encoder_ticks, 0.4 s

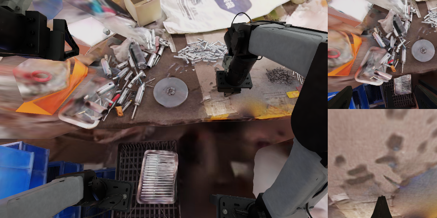R joints 11 119 86 -60 0 7, 367 -154 20, -5 -1 -100, 8 -100 0, 1. L joints 13 77 98 -83 6 12, 276 274 301, 48 0 -88, -1 -100 -1, 92. Camera 53 1 545, 40 10 -91, 12 -99 -6
2177,3403,3029,1367,2047,2127,1,2198,2921,3159,1102,2121,2187,92

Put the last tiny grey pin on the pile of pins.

2071,3423,3174,1277,2053,2025,0,2198,2921,3159,1102,2121,2187,92
